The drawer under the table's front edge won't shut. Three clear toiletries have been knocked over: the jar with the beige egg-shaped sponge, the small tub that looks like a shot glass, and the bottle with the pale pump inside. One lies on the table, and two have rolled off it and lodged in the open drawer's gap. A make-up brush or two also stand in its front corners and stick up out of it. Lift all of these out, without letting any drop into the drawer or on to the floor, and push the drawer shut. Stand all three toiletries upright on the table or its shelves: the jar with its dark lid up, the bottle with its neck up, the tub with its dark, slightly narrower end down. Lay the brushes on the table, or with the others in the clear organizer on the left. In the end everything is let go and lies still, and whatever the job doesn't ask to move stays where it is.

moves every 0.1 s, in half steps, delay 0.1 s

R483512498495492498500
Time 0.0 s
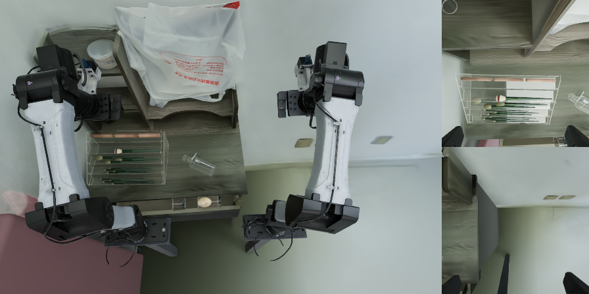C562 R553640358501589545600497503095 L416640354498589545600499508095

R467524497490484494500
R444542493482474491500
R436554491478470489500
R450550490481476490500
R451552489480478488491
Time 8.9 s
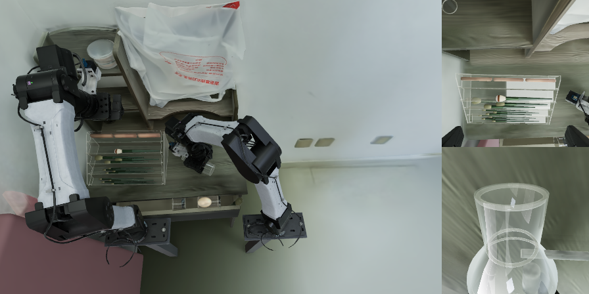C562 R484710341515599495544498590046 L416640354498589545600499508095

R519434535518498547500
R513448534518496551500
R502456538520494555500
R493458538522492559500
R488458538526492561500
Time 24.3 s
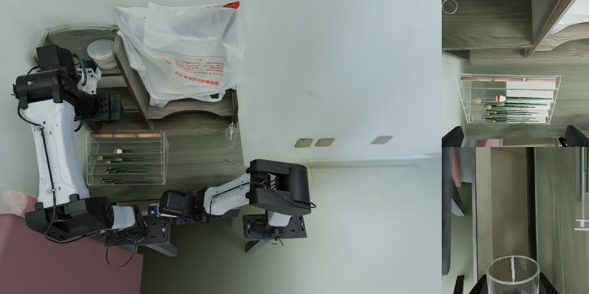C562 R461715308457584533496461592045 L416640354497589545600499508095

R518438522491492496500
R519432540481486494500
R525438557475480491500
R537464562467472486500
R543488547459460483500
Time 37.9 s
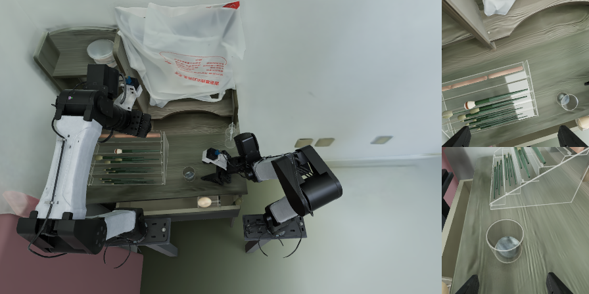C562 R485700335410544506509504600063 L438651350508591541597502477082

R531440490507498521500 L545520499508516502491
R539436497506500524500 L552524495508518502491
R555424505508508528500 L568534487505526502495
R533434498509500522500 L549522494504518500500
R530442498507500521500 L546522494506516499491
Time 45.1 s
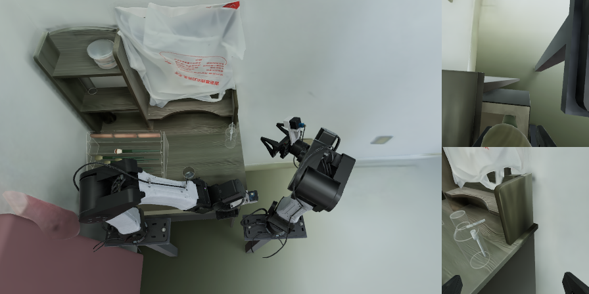C562 R543686368430520569571513569093 L514713309544588519518512402041

R496494497 L516486505502500492495
R496494497 L512486505502500495495
R496494497 L509488504500500496492
R496494497 L506490503501500497492
R496494497 L508490502501500497492
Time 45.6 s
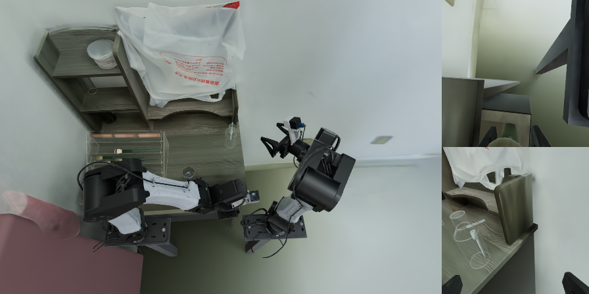C562 R543686368430520569571512569093 L515713309546587519518512402032

R496494497 L508490502500500496492
R497496499 L506490503500498496492
R497496499 L506490503501500497492
R497496499 L505490502499500498492
R497496499 L504492500499500498492
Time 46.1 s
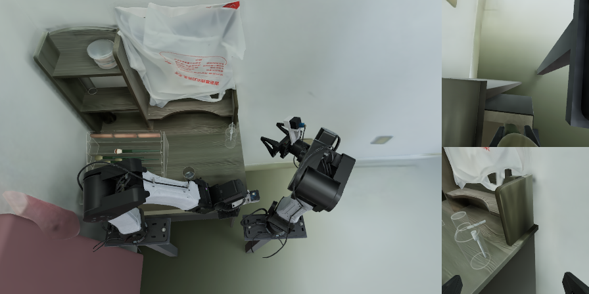C562 R543685368430519569571513569093 L515713310546586521518514403018

R497496499 L505492497496500497493
L505494493494500497494
L505494493492500498495
L504494491492500498495
L503472496489500497506
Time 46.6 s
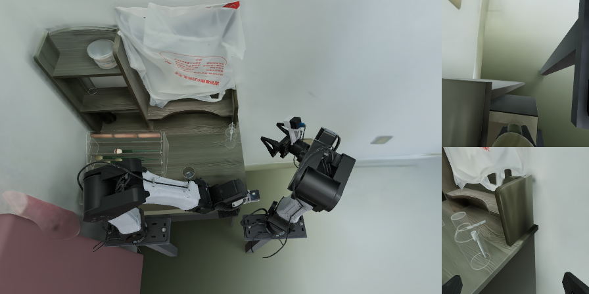C562 R543685368430519569571513569093 L515712311546586523518516403014

L500448500485498497500
L497412506478498496500
L498382517477496494500
L494370519473496496500
L484378513470498500500
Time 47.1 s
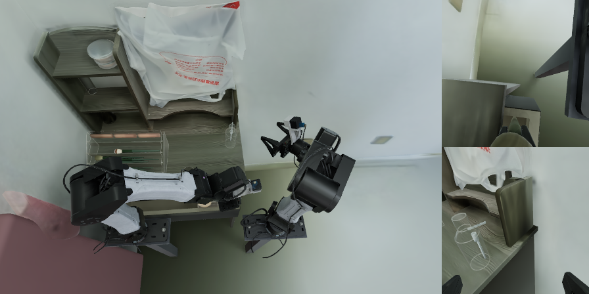C562 R543684368430519569571512569093 L516700315549585518521508403014

L474388507469500505500
L468392503467502506500
L469390514477502512500
L467388522488504515500
L464404535503506528500
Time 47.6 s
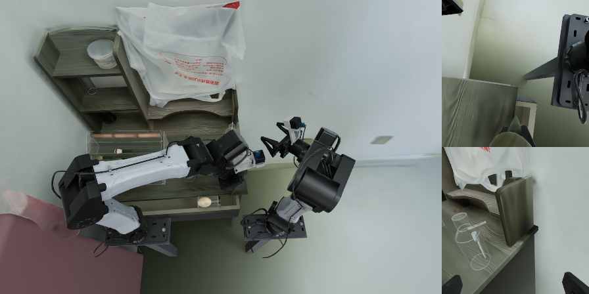C562 R543685368430519569571512569093 L516676322550586509525496403014

L456428546513508541500
L448460552520506551500
L441478556525506555500
L435498557525504557500
L435508557525504557500
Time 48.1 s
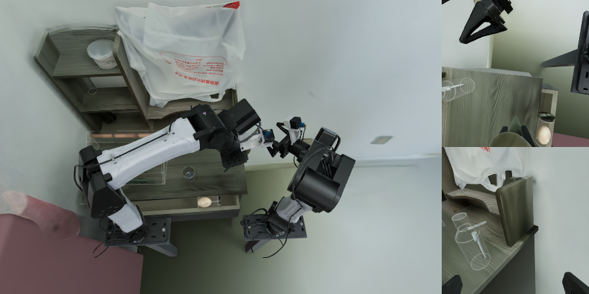C562 R543685368430519569571512569093 L515661333534592519520513403014

L433528558525502557500
L432540556525502557500
L432554552523502556500
L433562549519502553500
L441554538513500543500
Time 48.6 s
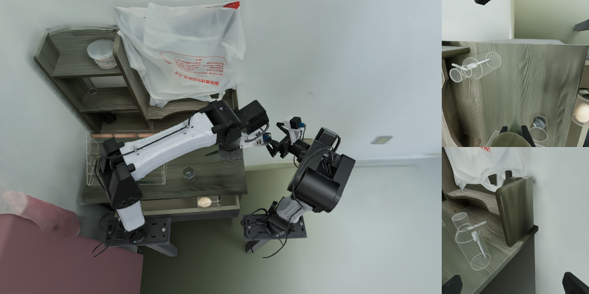C562 R543685368430519569571512569093 L507668343505594533510533406014

L443560533511500542500
L446560531511502537500
L445564529509502538500
L442570528506502537500
L442570526506502537500
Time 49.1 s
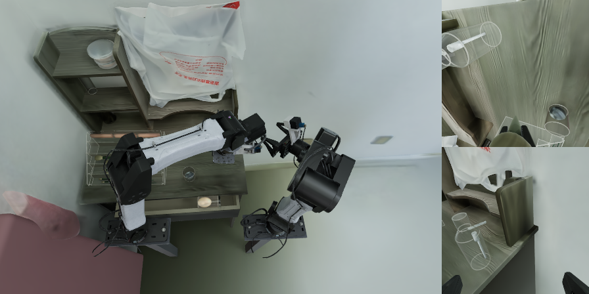C562 R543685368430519569571512569093 L498681348483591539498539408014

L446564522506502533500
L457564516503502528500
L466564513502502521500
L476544510503500514500
L486542507503498510500
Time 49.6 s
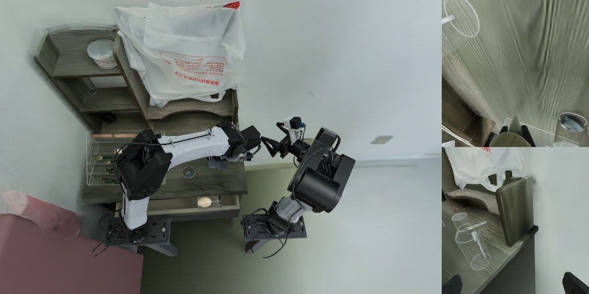C562 R543685368430519569571512569093 L492695350470586541490540409014

L494538506503498505500
L496546500
L497548495
L497538490495496503500
L497534490494496501500
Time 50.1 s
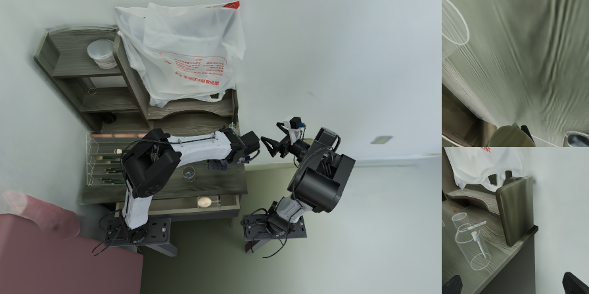C562 R543685368430519569571512569093 L492701352468583545488544411014

L495534487492496502500
L494536485492496502500
L494538485492496502500
L493538483491494500500
L492538481489494501500
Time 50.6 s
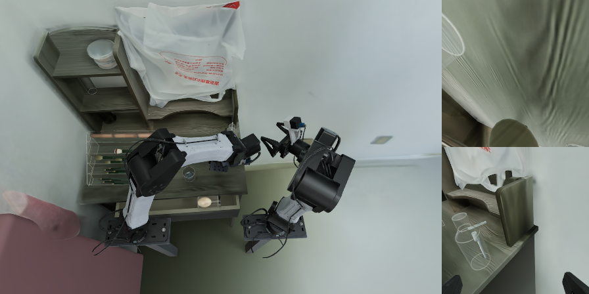C562 R543685368430519569571512569093 L493704353468582547487545412014

L492534481489494501500
L491528480489494501500
L489524479489494501500
L489520479489494501500
L489520479489494501500
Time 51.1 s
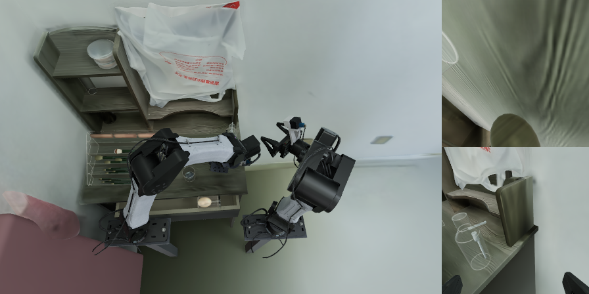C562 R543685368430519569571512569093 L493706353468582547487545412014

L490518481489494501500
L490518481489494501500
L490518481489494501500
L489518479489494501500
L489518479489494501500
L490518481489494501500
L491516482489494501500
L491516482490494503500
L491514482491494500500
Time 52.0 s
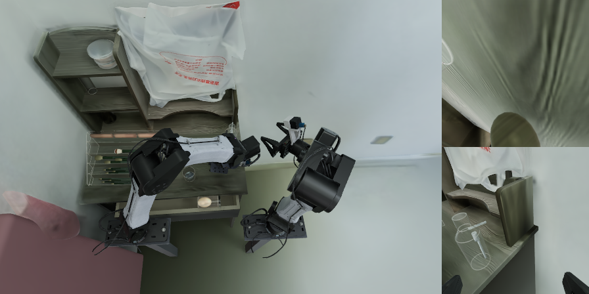C562 R543685368430519569571512569093 L493707353468583546487545411014

L492512484491494500500
L492510484491496500500
L492510484491496500500
L492510484491494500500
L492510484491496500500
L492510484491496500500
L492510484491496500500
L492510484491496500500
L492510484491496500500
L493508486494496501500
L493506488494496501500
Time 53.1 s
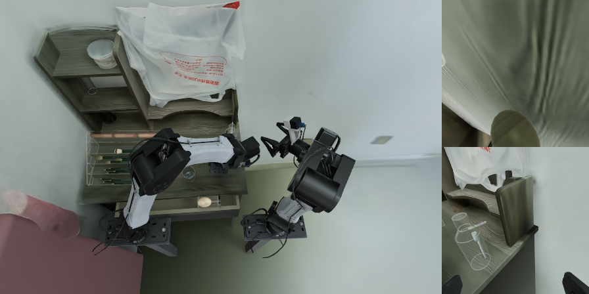C562 R543685368430519569571512569093 L493708352468584544488543410014

L494504494
L495502496
L496500497
hold
hold
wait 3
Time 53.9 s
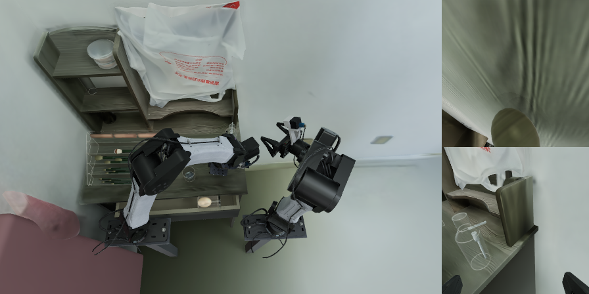C562 R543685368430519569571512569093 L492709351467585542489541409014

hold
hold
hold
L500498504
L500498504
L502498504503500501526
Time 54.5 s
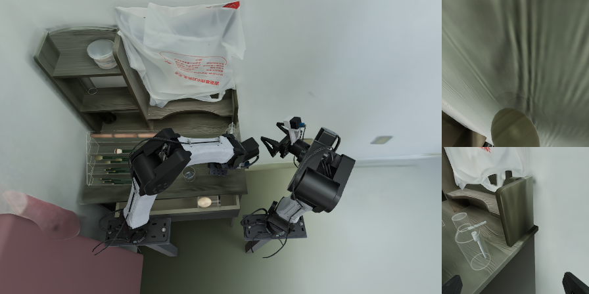C562 R543685368430519569571512569093 L492709350467585541489540409014

L502498504503500501526
L500496504503502501516
L499502498
hold
hold
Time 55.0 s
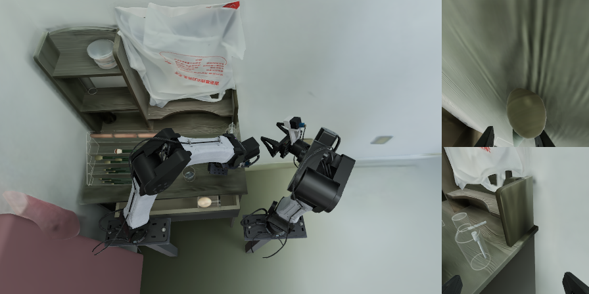C562 R543685368430519569571512569093 L492709351466584543490542410039

L494484489
L492468481
L489444454498500496500
L489422429498496492500
L492420416499494485510
L493432411500492482510
L488452413499490485505
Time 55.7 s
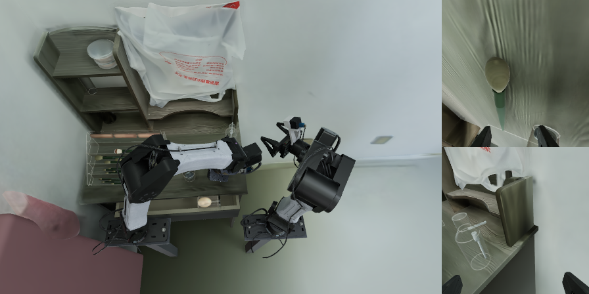C562 R543685368430519569571512569093 L493701340471587540493540408046

L489470411499488485508
L492478412501488484508
L495480414501488481505
L495480444503490485500
L496486454503490485500
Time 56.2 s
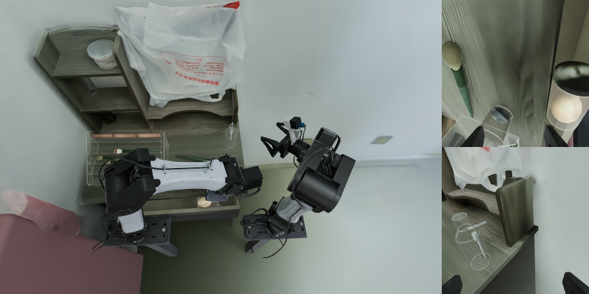C562 R543685368430519569571512569093 L493698323476590537500538407057

L496494462506490486500
L496496462506494486500
L504496464506496486500
L507492476507496483500
L510490488506496486500
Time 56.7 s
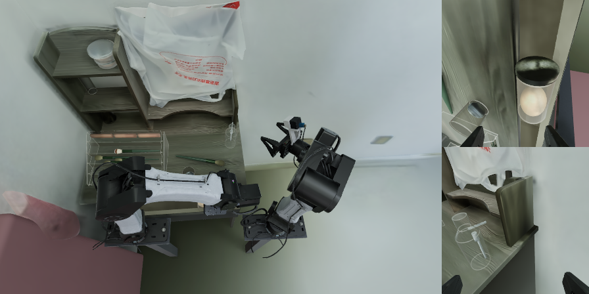C562 R543685368430519569571512569093 L491699312479591535506537407057

L506492494506498486500
L508496498507500487500
L506500499505500488500
L509502500506502490500
L510502502506502490500
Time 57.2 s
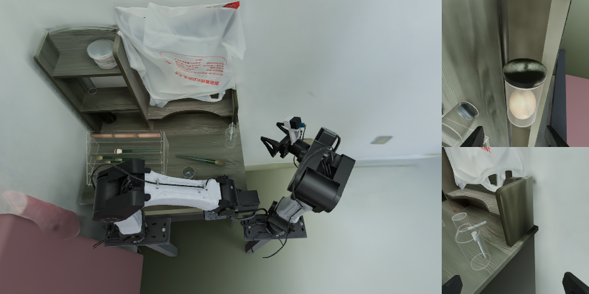C562 R543685368430519569571512569093 L491701310481592535510538408057

L508498502506502490500
L506496503505502493500
L506492506505502493500
L506490506505504493500
L506490506506504494500
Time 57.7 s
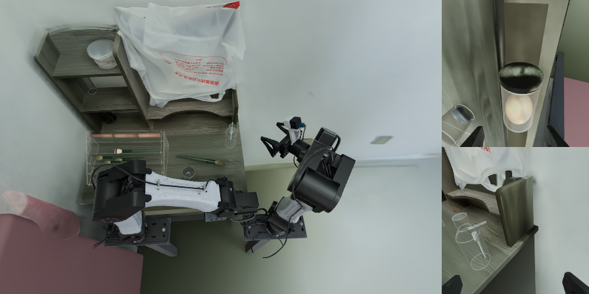C562 R543685368430519569571512569093 L492703309482592535511538408057

L506488506506504494500
L506488506506504494500
L506488506506504494500
L504488507506504494500
L504488507506504494500
L504488507506504494500
L504488507506504494500
L504488507506504494500
L504488507504504495500
L505488509504504495500
L504492507
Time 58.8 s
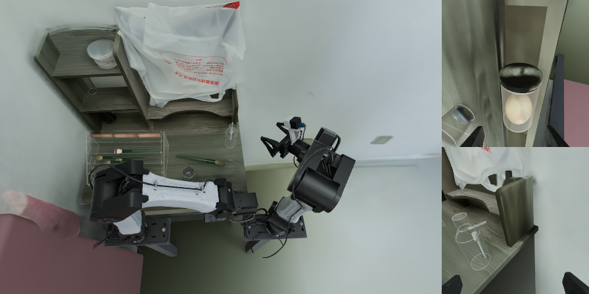C562 R543685368430519569571512569093 L492702309485592536512538408057

L501496506
L501496506
L501496506
L501496506
L501496506
L501496506
L500496504
L500498504
hold
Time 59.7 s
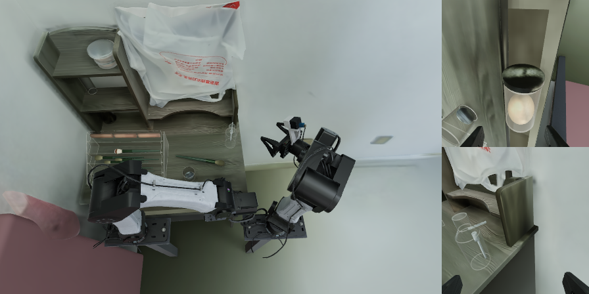C562 R543685368430519569571512569093 L492701309486592537511539409057

hold
hold
hold
L497520499502500499500
L496538500505502497500
L497552504505502497500
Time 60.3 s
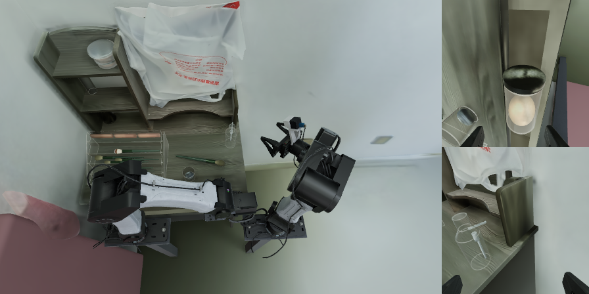C562 R543685368430519569571512569093 L492702310486592538510539409057

L504556507506502494500
L515548510503502494500
L513544511
L513534511
L508530511
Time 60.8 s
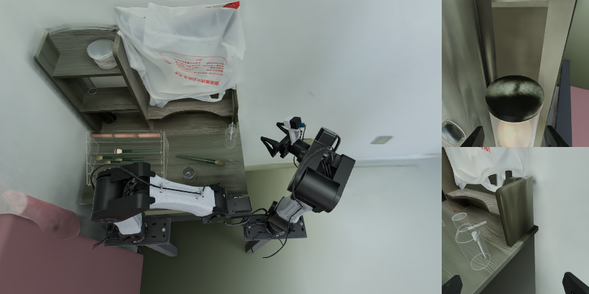C562 R543685368430519569571512569093 L491711310489591540510541409057

L504526512
L500526509
L499520507500498504496
L497516504
L497514504
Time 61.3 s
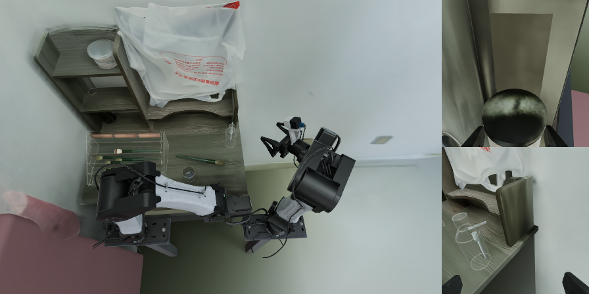C562 R543685368430519569571512569094 L492713312490591541510542410055

L497512504
L497512504
L497512504
L497512504500500504495
L497512504500500504495
L496512502499498503492
L496510502499498503492
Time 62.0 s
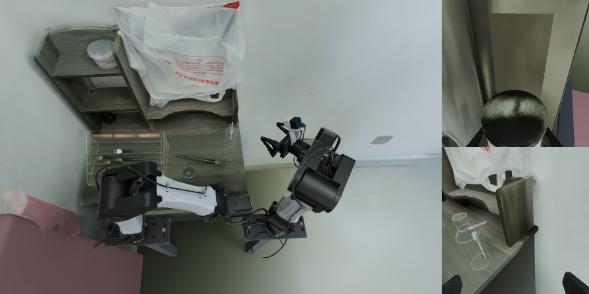C562 R543685368430519569571512569094 L492713312490591541510542410048

L497512499497498504492
L496512502497498504492
L496512502497498504492
L496512502497498504495
L496512502497498504495
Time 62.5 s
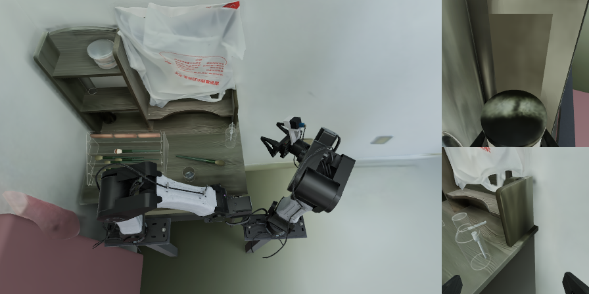C562 R543685368430519569571512569094 L492713312490590542509542410044

L498488501498498501506
L498466501
L504438503503496496500
L512412505507494487500
L523410510516488474500
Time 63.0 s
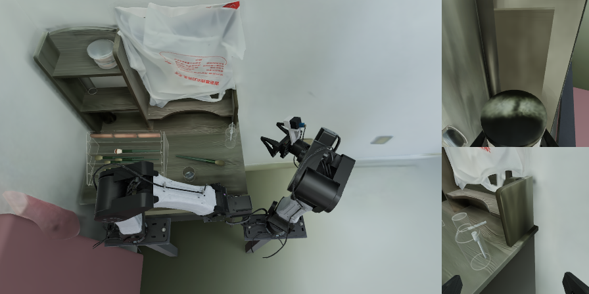C562 R543685368430519569571512569094 L492710312490590542509542410044

L524422515522484468500
L524438519526482464500
L527446522529480460500
L530452527529478456500
L532456531528476451500
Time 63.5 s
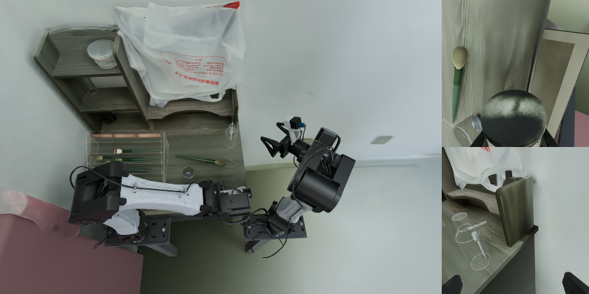C562 R543685368430519569571512569094 L496697314503585552524550417044

L534460534529476448500
L537460535530476446500
L538460537529476444500
L540460538528476442500
L540462538527474440500
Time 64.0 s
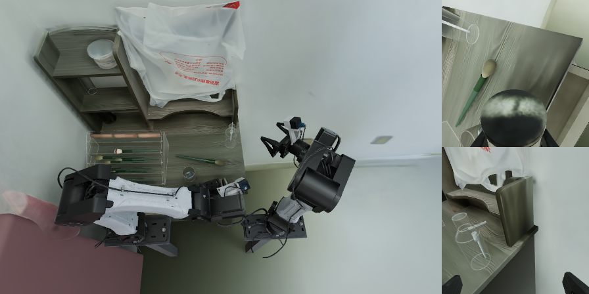C562 R543685368430519569571512569094 L498693319516573566546554430044

L542462537528474438500
L542464537528472438500
L542464537527472436500
L541470535527472436500
L537478532525472437500
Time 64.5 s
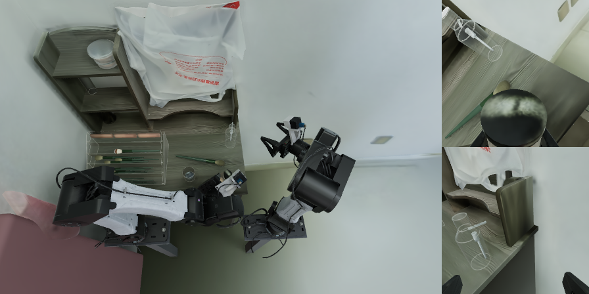C562 R543685368430519569571512569094 L502691325525556579569547445044

L536482529525472437500
L537480528524472435500
L535480524525472432500
L534482521524472431500
L532486517524472431500
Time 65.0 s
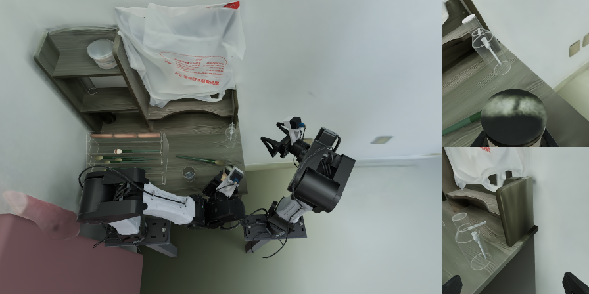C562 R543685368430519569571512569094 L505695329525537589587532462044

L532488513523472429500
L525490509519476438500
L519490506515480447500
L515486503511484456500
L514486501507488462500
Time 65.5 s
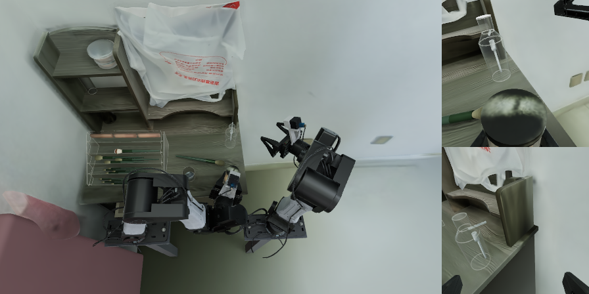C562 R543685368430519569571512569094 L508699331521521596596513476044

L514492501505492470500
L514496501503496476500
L513502500503498480500
L513506500503498485500
L512506498501500488500
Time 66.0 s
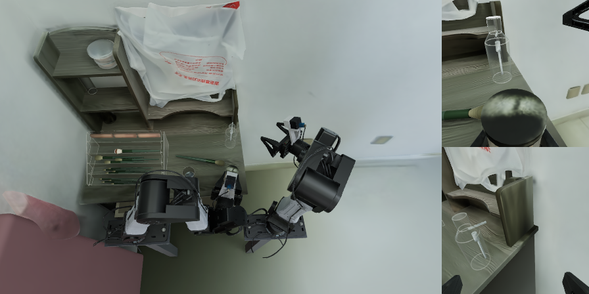C562 R543685368430519569571512569094 L508700332518515597598503481044

L512504498501502493500
L513504495
L513504495
L513504495
L512504496
